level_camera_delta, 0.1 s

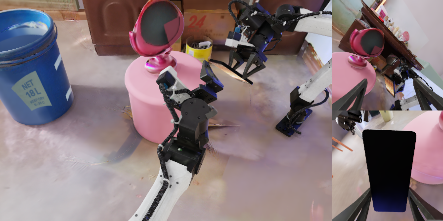R 240 570 710, -58 55 -60, -45 40 80, 74. L 66 444 548, -1 -22 98, 71 -69 -15, 93. Camera 865, 0 73 68, 100 0 0

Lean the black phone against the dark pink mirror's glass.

R474451469488484523460 L509506501513505516501
